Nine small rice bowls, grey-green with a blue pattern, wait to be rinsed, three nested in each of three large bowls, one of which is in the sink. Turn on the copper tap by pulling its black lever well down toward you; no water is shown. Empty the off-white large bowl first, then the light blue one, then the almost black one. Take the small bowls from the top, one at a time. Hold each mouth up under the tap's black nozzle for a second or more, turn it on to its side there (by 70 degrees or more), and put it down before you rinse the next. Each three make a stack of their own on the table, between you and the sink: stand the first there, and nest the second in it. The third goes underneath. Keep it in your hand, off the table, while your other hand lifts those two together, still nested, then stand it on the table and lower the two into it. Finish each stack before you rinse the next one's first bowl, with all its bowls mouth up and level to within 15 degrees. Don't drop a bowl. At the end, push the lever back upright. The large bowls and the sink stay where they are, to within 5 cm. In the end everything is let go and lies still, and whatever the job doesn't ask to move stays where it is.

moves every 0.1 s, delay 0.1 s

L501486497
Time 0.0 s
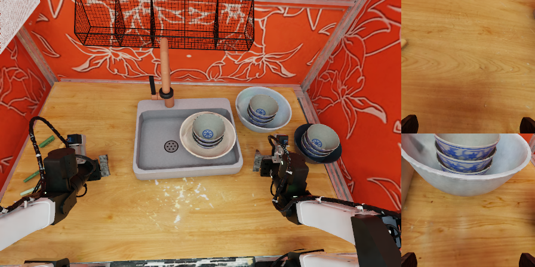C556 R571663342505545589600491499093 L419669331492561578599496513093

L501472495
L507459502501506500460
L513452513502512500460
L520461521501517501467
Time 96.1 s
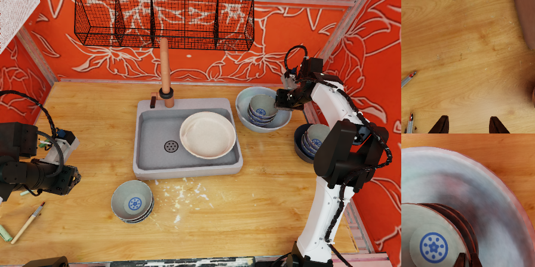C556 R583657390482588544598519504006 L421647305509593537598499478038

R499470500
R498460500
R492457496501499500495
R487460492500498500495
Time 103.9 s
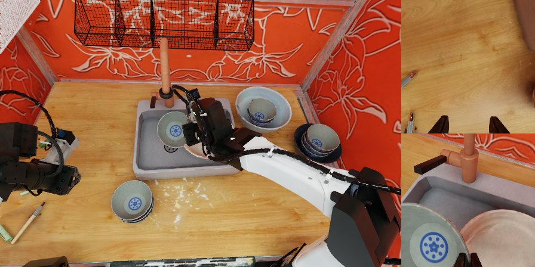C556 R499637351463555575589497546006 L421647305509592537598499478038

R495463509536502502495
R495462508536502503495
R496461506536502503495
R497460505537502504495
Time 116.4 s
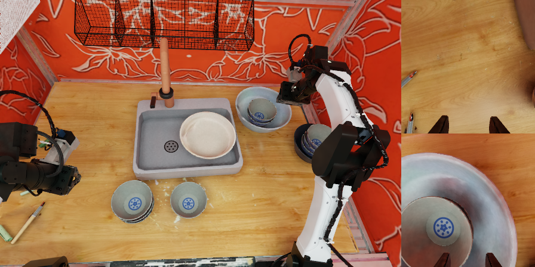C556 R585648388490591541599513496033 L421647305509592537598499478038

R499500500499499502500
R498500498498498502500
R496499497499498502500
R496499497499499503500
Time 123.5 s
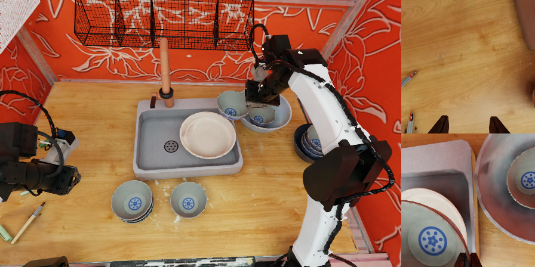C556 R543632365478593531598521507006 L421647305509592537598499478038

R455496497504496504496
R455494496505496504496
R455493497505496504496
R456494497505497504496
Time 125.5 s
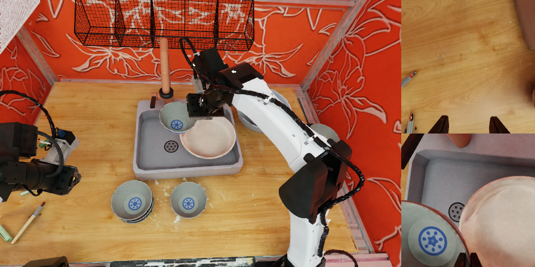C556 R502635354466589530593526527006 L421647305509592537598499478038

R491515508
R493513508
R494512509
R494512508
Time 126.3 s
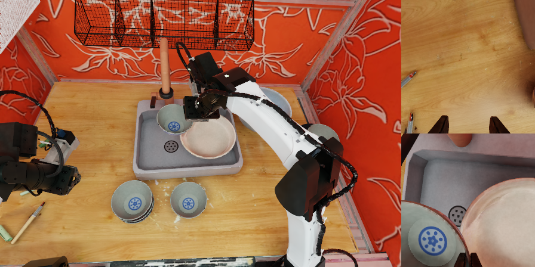C556 R500639355466589530593526526006 L421647305509592537598499478038

R500498501
R500498500
R500498500
hold
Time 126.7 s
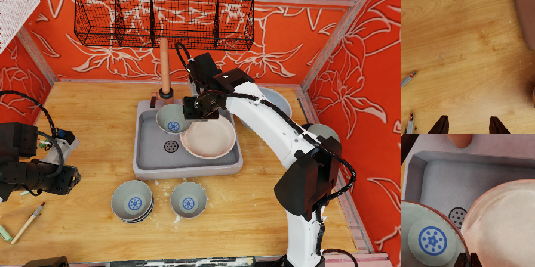C556 R499639356466589531593526526006 L421647305509592537598499478038

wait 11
R501496499508500499496
R501494498516500498496
R500490496522500498496
R498477500529500499496
R496465509534501501496
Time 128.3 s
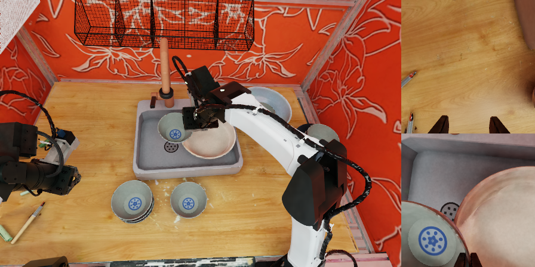C556 R500644351471588538594519529006 L421647305509592537598499478038

R498464513536502501496
R499467514536503501496
R500470513535503501496
R500470512535503501495
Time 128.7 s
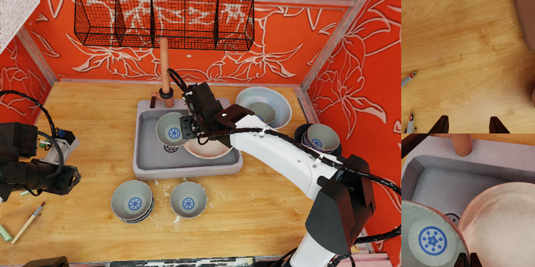C556 R500642349471575559594509534006 L421647305509592537598499478038

R499466512536503501496
R499463511537504502496
R500461511537504502496
R501460510538505503496
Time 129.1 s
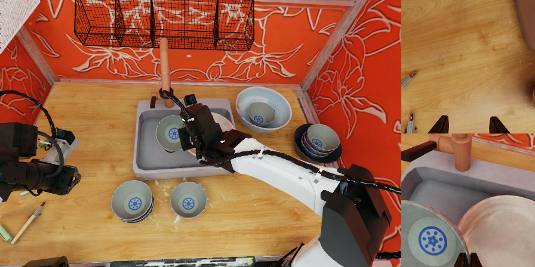C556 R499642348473559576593496537006 L421647305509592537598499478038

R502459509538505503496
R503458507538505504495
R503456506538505505496
R504455505538505506495
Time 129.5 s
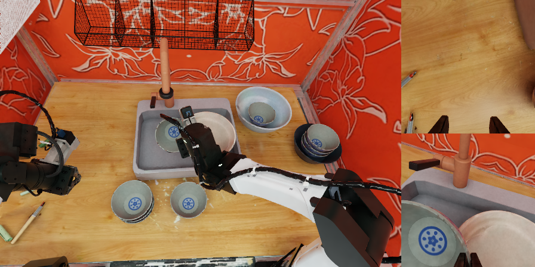C556 R498641348473538589592483535006 L421647305509592537598499478038

R504458504538505506496
R504466502536505504496
R505472500535505503496
R506472497535505504496
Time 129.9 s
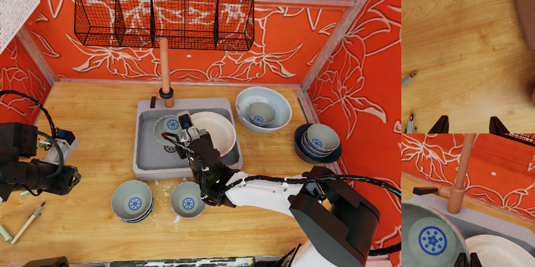C556 R497638348473512596592473529006 L421647305509592537598499478038

R507468495536505505496
R509467494528504507496
R511466493521503508495
R512467493514503508495
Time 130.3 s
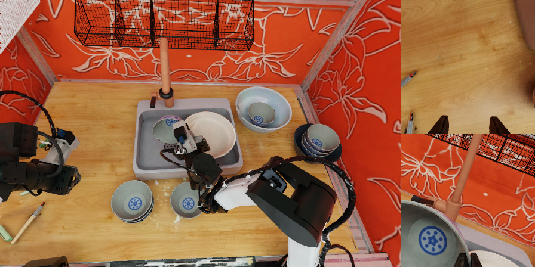C556 R496636349474490596592466522006 L421647305509592537598499478038

R510474495510502508496
R512486487499503508495
R513493478490504509496
R514496470482505510496
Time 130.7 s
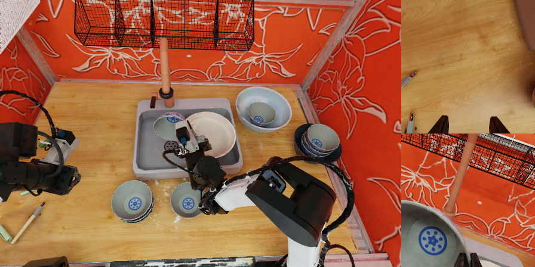C556 R498635346476490597593468519006 L421647305509592537598499478038

R514495469479506511496
R516504471476507510496
R518518473472507507496
R519528473469507505495
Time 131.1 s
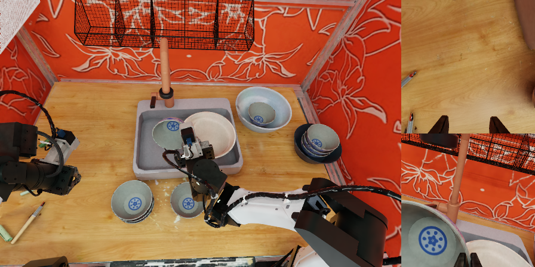C556 R500630336478507597596482523006 L421647305509592537598499478038

R518530472469507504496
R517524471470508505496
R517518471471508506496
R518517470471509506496
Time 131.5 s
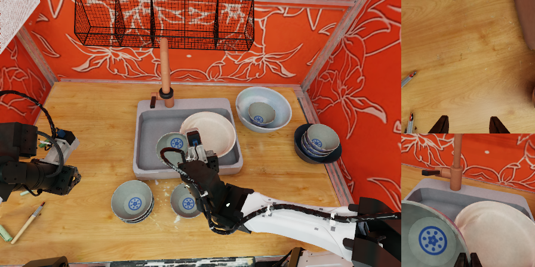C556 R503637327481535592597491524006 L421647305509592537598499478038

R518517468471508506496
R518519466471507505496
R518519465471507505496
R518517465471507505496
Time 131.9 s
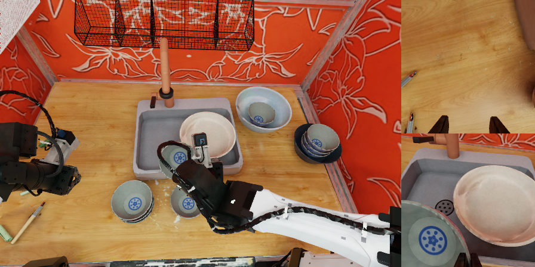C556 R507641319484558580598500520006 L421647305509592537598499478038

R517515464471507506496
R516514464471507506496
R516515464471506506496
R515518467472506506496
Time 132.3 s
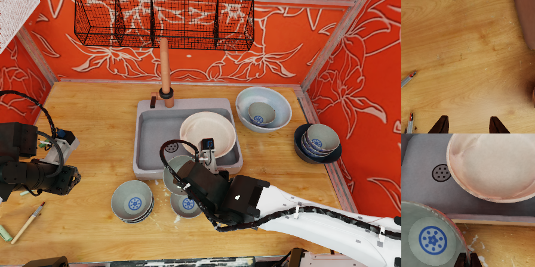C556 R510646309484577561599509514006 L421647305509592537598499478038

R515522469472506505496
R513525477475506505496
R510526483480506504496
R508526487484504502496
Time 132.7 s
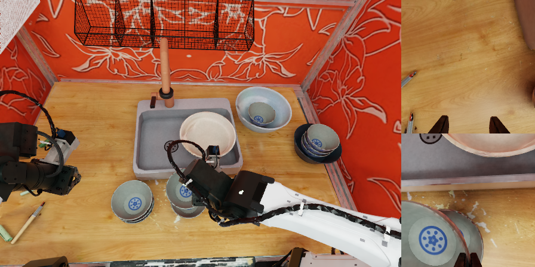C556 R512652303481589543598517507006 L421647305509592537598499478038

R508527490488503500496
R507526493492502499496
R506523496495502498496
R505520498497502499496
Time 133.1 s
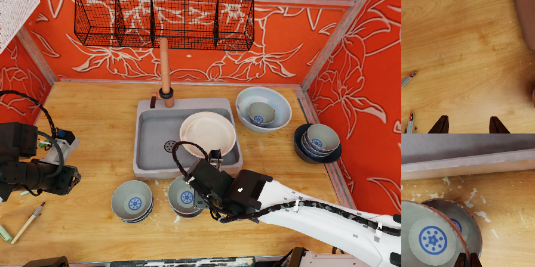C556 R513658300482592535598518505006 L421647305509592537598499478038

R504515500498502499496
R504515500498502499496
R505515501498502498496
R506517500498502498496
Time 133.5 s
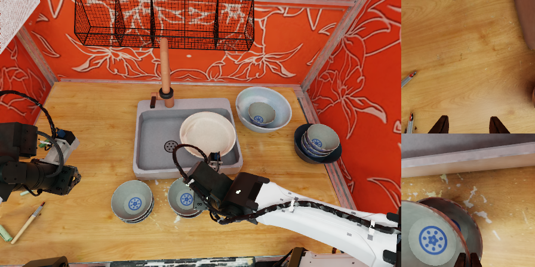C556 R512660300481592535598519505006 L421647305509592537598499478038

R506516499498502498496
R507512499498502498496
R506509500498502498496
R506508500498502498496
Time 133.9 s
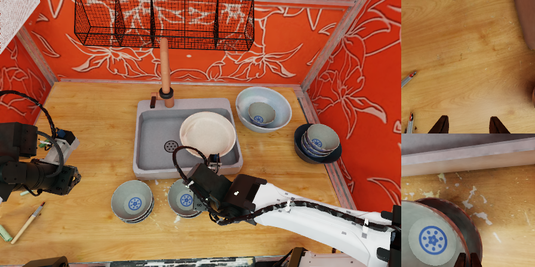C556 R513662300481592535598519505006 L421647305509592537598499478038

R506509500498502498496
R507509499498502498496
R506508499498502498496
R505505499
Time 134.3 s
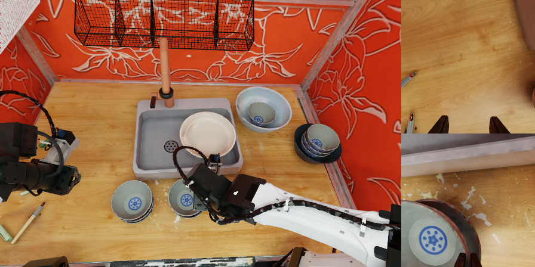C556 R514663300482592535598518503006 L421647305509592537598499478038

R502502500
R502501499
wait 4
R501500499499500499522
R501500499499500499522
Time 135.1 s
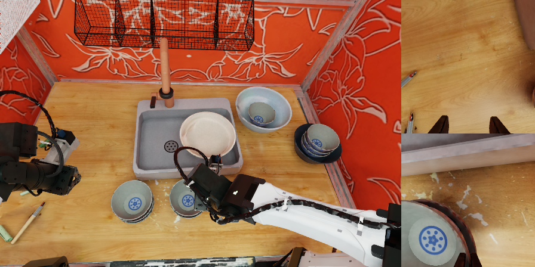C556 R514664300483592534598518502010 L421647305509592537598499478038

R501500499500500499516
hold
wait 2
R502486497
R503472495
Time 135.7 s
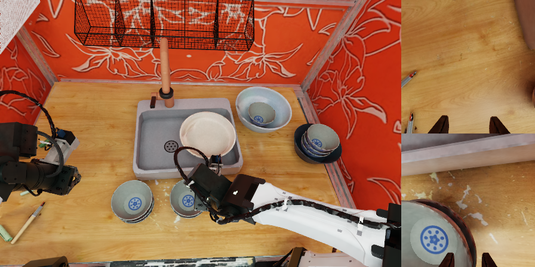C556 R514664300484593534599517502026 L421647305509592537598499478038

R510464504500501500500
R517462512501502501500
R526472520500503501500
R530482525498502499500
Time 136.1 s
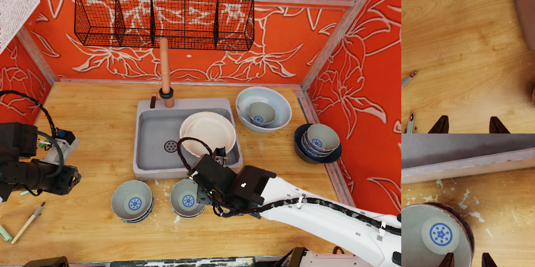C556 R518654304484592535598518497026 L421647305509592537598499478038

R529488527498501499500
R525490528499499500500
R523492529499498501500
R522494530499498501500
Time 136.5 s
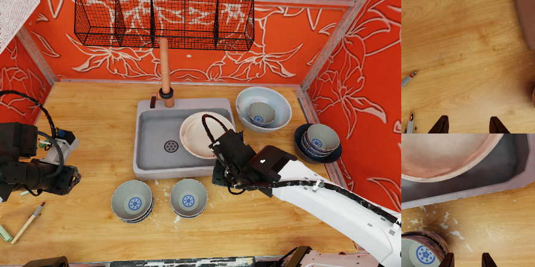C556 R528651314487593534598518490026 L421647305509592537598499478038

R521495531499498501500
R520495531499498500500
R520494531499498501500
R521493532499498501500
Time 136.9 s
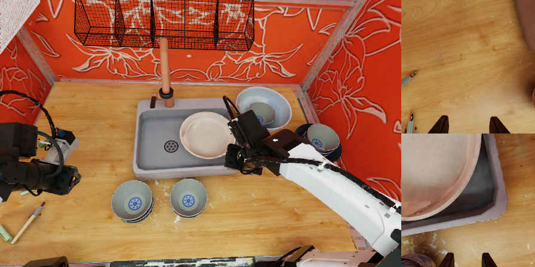C556 R537651325488594533597518485026 L421647305509592537598499478038

R522493532499498501500 L514500496500496498500
R522494532499498501500 L528499492499492496500
R521494531499498501500 L540498488498488495500
R522493530498499501500 L541499486497484494500
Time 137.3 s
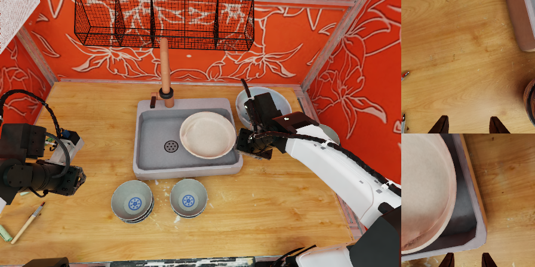C556 R545649337489594533596518481026 L429646304511592538598497479038

R522492530498499501500 L537501484496479494500
R523492531498499501500 L535501484496477494500
R524494530498499501500 L534500485496476494500
R524496529498500501500 L533499486496476494500
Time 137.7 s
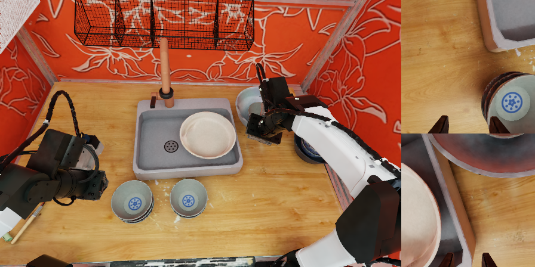C556 R554647348490594532596518476026 L444646299513592536599489491038

R524498528498500501500 L533498487497476494500
R524499527498500501500 L535495489497476494500
R525500528498500501500 L536492491498476494500
R526501528498500501500 L536491492499476494500
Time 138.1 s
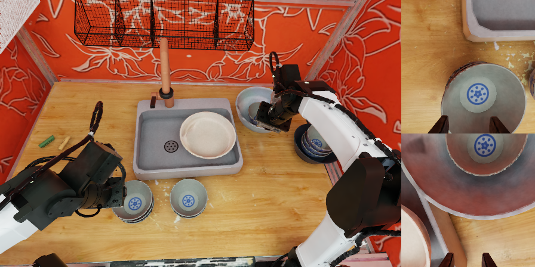C556 R563646359492595531594518472026 L458646294513593533598483507038

R526503527498500501500 L535494491499476495500
R527506526497500502500 L535496490499476495500
R527508525497500502500 L535500490498477495500
R527509526497501502500 L535502491499477495500
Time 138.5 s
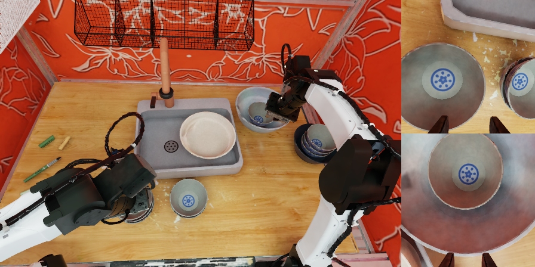C556 R573647369492595531593518467026 L471646290513594532595479524038

R524510522497500502500 L532506492499479495500
R520509519498500502500 L529507495500481495500
R515508514 L525506498501483496500
R508505508 L518501501502488497500
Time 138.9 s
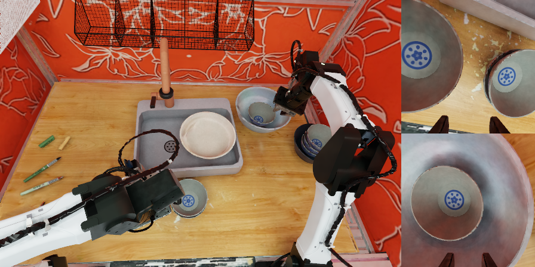C556 R581650377493595530591518464026 L481650286511595531589477540038

R506506507498498501500 L516500502503490497500
R504507506 L513501502503492497500
R505507507 L513502501502493498500
R506509505498499502500 L512503500502494499500
